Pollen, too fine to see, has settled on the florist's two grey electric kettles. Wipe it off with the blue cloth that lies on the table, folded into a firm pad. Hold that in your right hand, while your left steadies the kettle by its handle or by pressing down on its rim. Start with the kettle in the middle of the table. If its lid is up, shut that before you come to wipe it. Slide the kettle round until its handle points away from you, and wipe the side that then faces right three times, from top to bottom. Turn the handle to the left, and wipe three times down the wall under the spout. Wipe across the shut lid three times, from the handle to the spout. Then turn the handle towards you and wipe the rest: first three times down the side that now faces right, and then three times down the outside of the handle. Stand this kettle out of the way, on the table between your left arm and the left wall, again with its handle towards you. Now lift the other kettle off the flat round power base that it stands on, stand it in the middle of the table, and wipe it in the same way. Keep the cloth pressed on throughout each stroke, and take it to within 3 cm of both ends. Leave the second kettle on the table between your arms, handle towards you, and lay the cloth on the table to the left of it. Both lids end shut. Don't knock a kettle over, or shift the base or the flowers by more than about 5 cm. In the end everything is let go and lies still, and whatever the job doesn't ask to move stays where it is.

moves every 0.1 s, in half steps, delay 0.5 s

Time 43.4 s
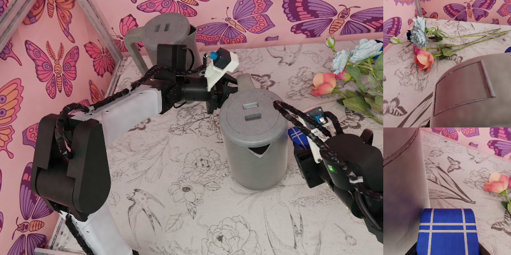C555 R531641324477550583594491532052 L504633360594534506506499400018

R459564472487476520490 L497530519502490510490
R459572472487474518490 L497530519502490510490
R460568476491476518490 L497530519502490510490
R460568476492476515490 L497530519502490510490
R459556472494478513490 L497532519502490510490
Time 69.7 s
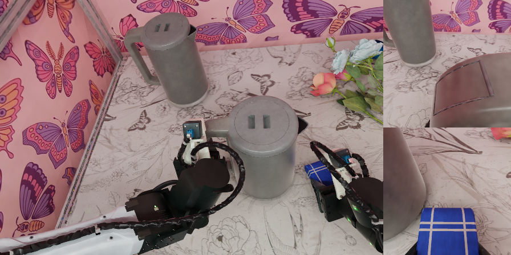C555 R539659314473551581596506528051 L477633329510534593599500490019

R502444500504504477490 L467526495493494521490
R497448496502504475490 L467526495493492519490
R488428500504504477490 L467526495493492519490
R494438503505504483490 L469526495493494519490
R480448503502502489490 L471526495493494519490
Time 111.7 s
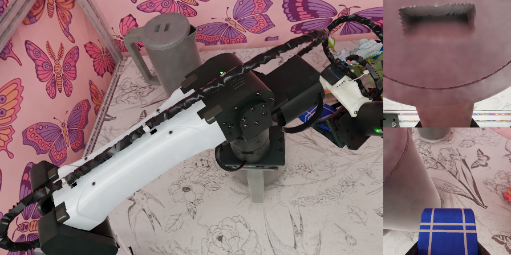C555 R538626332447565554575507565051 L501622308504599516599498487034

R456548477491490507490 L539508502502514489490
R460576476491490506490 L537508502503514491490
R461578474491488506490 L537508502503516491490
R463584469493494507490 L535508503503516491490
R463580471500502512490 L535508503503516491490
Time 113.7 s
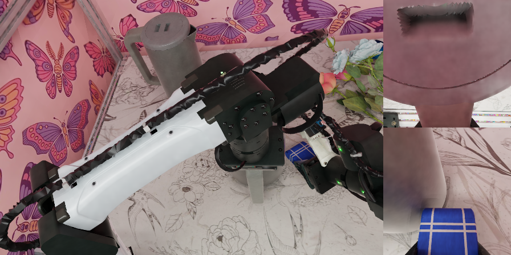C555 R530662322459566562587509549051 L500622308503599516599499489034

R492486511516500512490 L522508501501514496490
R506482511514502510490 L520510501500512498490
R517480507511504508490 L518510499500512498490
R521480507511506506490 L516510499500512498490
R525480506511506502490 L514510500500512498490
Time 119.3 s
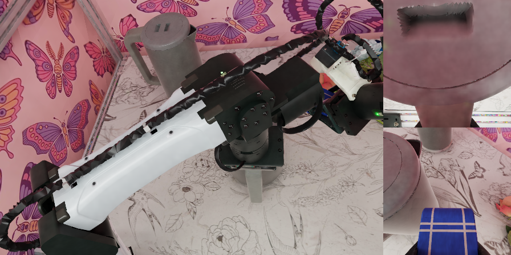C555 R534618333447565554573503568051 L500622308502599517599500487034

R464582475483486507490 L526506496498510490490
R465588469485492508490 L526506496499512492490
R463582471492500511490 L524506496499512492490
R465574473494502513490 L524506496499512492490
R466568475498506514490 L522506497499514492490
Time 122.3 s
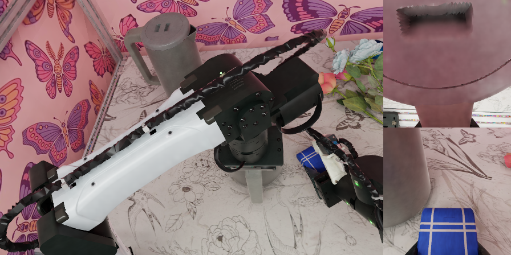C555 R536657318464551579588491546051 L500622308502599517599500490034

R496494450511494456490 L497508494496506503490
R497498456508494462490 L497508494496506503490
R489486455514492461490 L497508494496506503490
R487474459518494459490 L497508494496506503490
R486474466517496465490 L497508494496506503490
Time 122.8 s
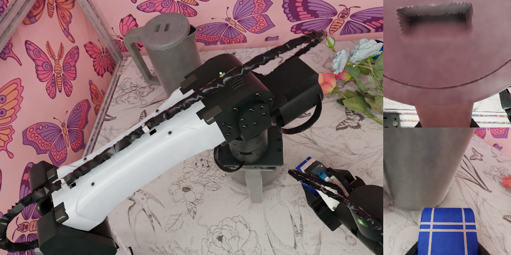C555 R532650308464546581581472552051 L500622308502599517599500489034

R481460467521496466490 L497508494496506503490
R481456467523496464490 L497508494496506503490
R483464472519496467490 L497508494496506503490
R476458474521496464490 L497508494496506503490
R473458472524496460490 L497508494496506503490
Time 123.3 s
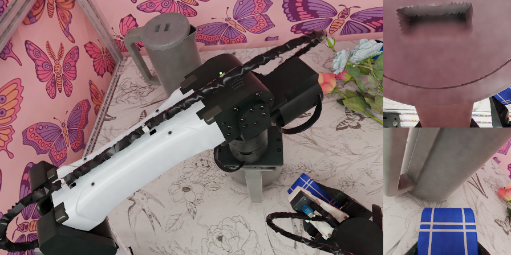C555 R527647298464545582567452556051 L500622308502599517599500489034

R478468477521496464490 L497508494496506503490
R472462478522494462490 L497508494496506503490
R471458482526494457490 L497508494496506503490
R474466488522496462490 L497508494496506503490
R467462493522494462490 L497508494496506503490
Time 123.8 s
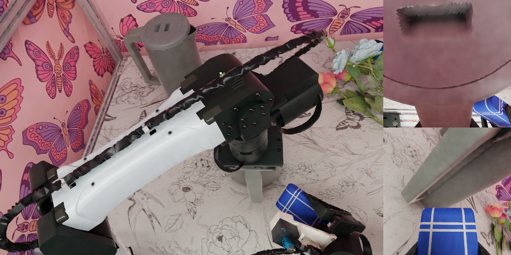C555 R519638289463539584552433553051 L500622308502599517599500489034

R470466503522496460490 L497508494496506503490
R466464501522494462490 L497508494496506503490
R468468505519494467490 L497508496496506503490
R475476510518496471490 L497508496496506503490
R474478514514498475490 L497508494496506503490
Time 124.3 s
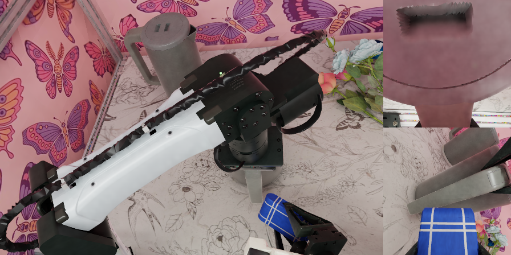C555 R511630285462534586536420547051 L500622308502599517599500489034

R476478514511500480490 L497508494496506503490
R478480514510500484490 L497508494496506503490
R482482513508500487490 L497508494496506503490
R486486514508502487490 L497508494496506503490
R484486513508500487490 L497508496496506503490
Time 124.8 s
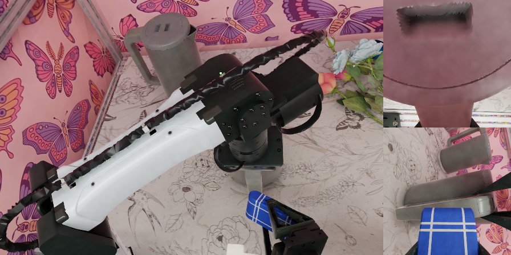C555 R504625285462531587519410540051 L500622308502599517599500489033

R481486511506500489490 L497508494496506503490
R485488510505502491490 L497508494496506503490
R489492508503502493490 L497508494496506503490
R493496505503502495490 L497508494496506503490
R495498505 L497508494496506503490
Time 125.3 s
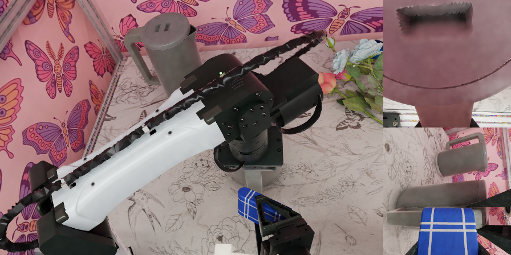C555 R501622287463530588512408537051 L500622308502599517599500489033

R495498505 L497508494496506503490
R497500505 L497508496496506503490
R497502505501504496490 L497508494496506503490
R497502505501504496490 L497508494496506503490
R497502505499504496490 L497508494496506503490
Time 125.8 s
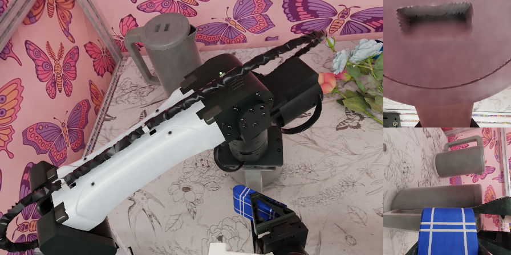C555 R500621287462529588510407535051 L500622308502599517599500489033

R497502505 L497508494496506503490
R497502505 L497508494496506503490
R497502505 L497508496496506503490
R497502505 L497508494496506503490
R499502504 L497508494496506503490
R503502504 L497508494496506503490
R505502503 L497508494496506503490
R504502501 L497508494496506503490
L497508494496506503490
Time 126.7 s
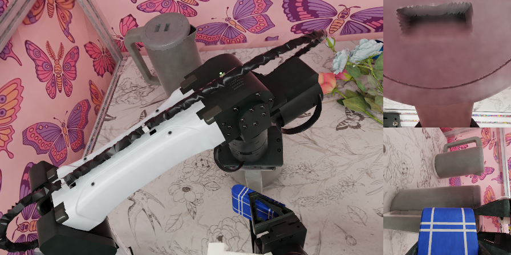C555 R499620287462529588509407535051 L500622308502599517599500489033

L497508494496506503490
L497508494496506503490
R503500522502504500490 L494506489494502501490
R509500541504508499490 L491504481492500501490
R513508546504510497490 L488506474488500502490
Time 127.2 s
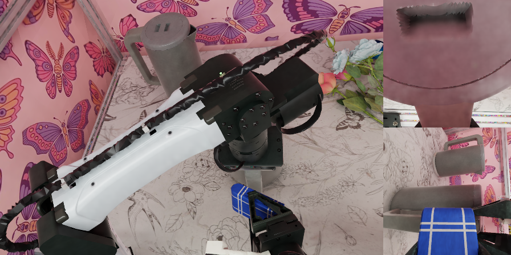C555 R499620288464530588509407535051 L500622308502599517599500489033

R512512537504506499490 L487506468486502502490
R503542518501500496490 L487506470486502504490
R506574511499498492490 L487506470486502504490
R507594509498498488490 L487506472486502504490
R516610510490502489490 L485506470486502504490
R524618512483506493490 L485506470486502504490
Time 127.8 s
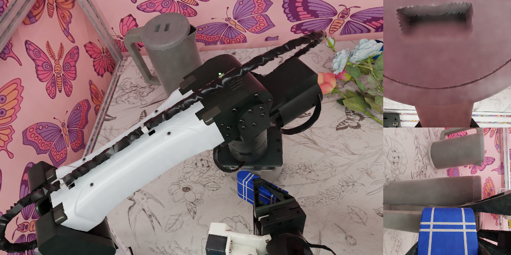C555 R502621294470529591510406533051 L499622308502599517599499489034

R531618515474510502490 L485506470486502504490
R531606515468514513490 L485506470487500506490
R531606515462516518490 L483506470487500506490
R535616517458518517490 L483506472487500506490
R541626516457520513490 L483506472487502506490
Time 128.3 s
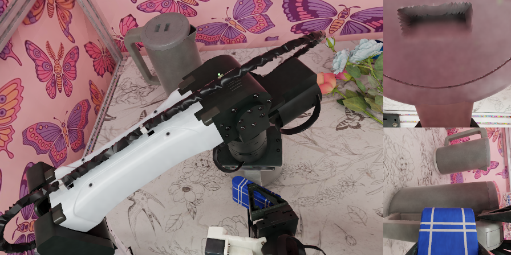C555 R499633294467531589510407536051 L499622308503598518599499489034

R543628515455520511490 L481506473487502506490
R547624515457522509490 L481506473487502506490
R547616517459522509490 L481504473487502506490
R551594516470522503490 L481504471487502506490
R551574514480520499490 L481504471485502506490
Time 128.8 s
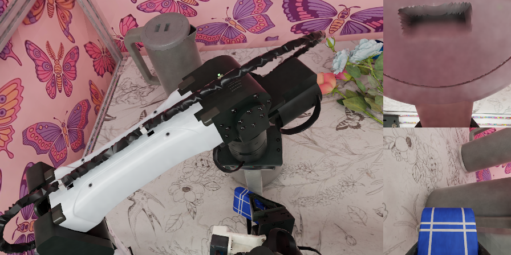C555 R498648295463545581523420555051 L500622308503598519599499489034

R537546490488514498490 L484504474487502506490
R519526467489506498490 L487504480488502504490
R504516447492500499490 L489502483490502504490
R506482450505498493490 L489502483490502504490
R505446457517494489490 L489502483490502504490
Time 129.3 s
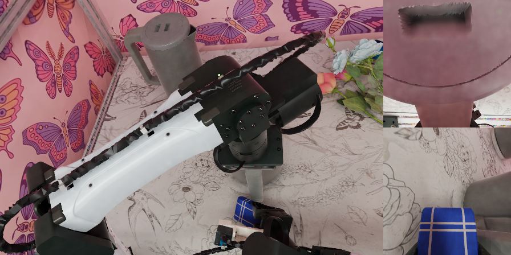C555 R497663295461559571532437571051 L500622309503598519599499490034

R512416474526496488490 L489502483490502504490
R512398486532496487490 L489502483490502504490
R513400490534496483490 L489502483490502504490
R517408491535496476490 L489502483490502504490
R517410495534494474490 L491502483492502503490
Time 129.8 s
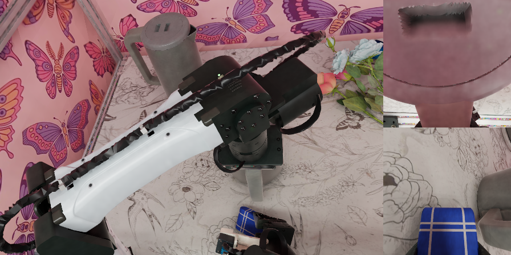C555 R497664289462561570533438572051 L500622309503598519599499489034

R516406499536494474490 L491502483492502503490
R514404502537494476490 L491502483492502503490
R513402508537494476490 L491502483492502503490
R514402512537494476490 L491502483492502503490
R515400516537496476490 L491502483492502503490
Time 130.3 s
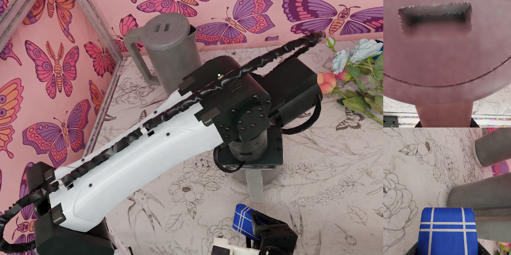C555 R497646286463549579527425560051 L500622308503598519599499489034

R512426510527496481490 L491502483492502503490
R512450524519498489490 L489504481490502504490
R516472540511500494490 L488504478488502504490
R519488546510504496490 L485504470486502504490
R518500540508504499490 L484506462483504507490
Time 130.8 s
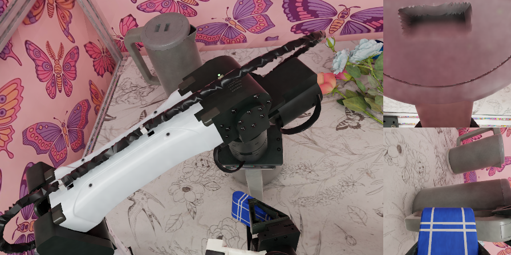C555 R498629288466536587516411543051 L500622308503598519599499489034

R509536517503498495490 L484506464483504507490
R507568509499496492490 L484506464483504507490
R511586508498496488490 L482506464483502507490
R516606510491500491490 L482504464483502507490
R524618512483504495490 L482506464483502507490
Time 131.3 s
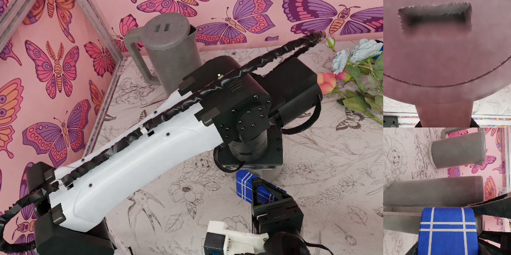C555 R501622295471529591510406533051 L500622309503598519599499489033

R528616514472510502490 L482504464483502507490
R528606514466514514490 L480506465483502507490
R531606515462516518490 L480504465483502507490
R535616515458518517490 L481504467485502506490
R539626514457520513490 L481504467485502506490
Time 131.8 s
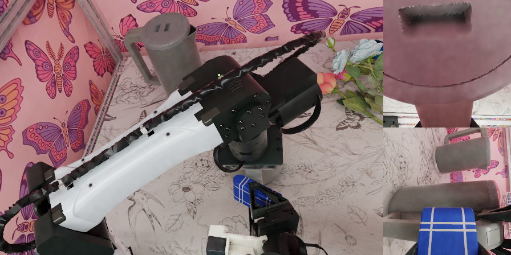C555 R500630295467529590510407534051 L500622309503598519599499489034

R543628515455522511490 L479504467485502506490
R547624515457522509490 L479504469485502508490
R551618516459522509490 L479504469485502508490
R551594516470520503490 L479504469485502508490
R553576516479520497490 L479504469485502508490
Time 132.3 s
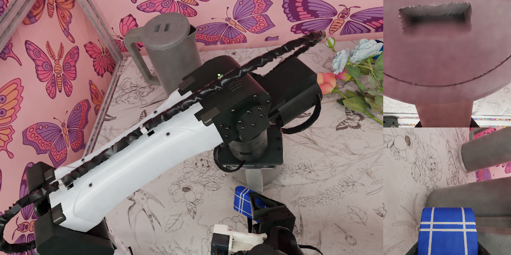C555 R498646295463543582521418553051 L500622309503598519599499489034

R545548501487516496490 L481504471487502506490
R537534488491512495490 L481504473487502506490
R531526481495508493490 L484504474489502506490
R525522476495506493490 L484504476489502506490
R516516473497502492490 L486502476488500504490
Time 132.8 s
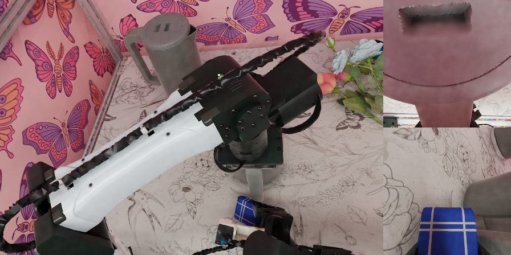C555 R497662295460558571532436570051 L500622309504598520599499489034

R510510474 L486502478488500504490
R502506473498496498490 L486502478488500504490
R498502476 L487502480490500504490
R496498476 L489502480490500504490
R494496475498496502490 L489502481490500504490
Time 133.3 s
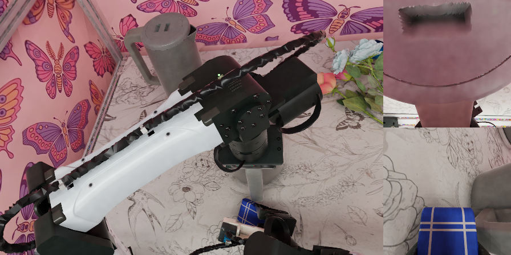C555 R499665294463561570536440571051 L500622309504598520599499489033

R495496481 L489502481490500504490
R498496486 L489502481490500504490
R498494490 L489502481490500504490
R498494490 L489502481490500504490
R498494490 L489502481490500504490
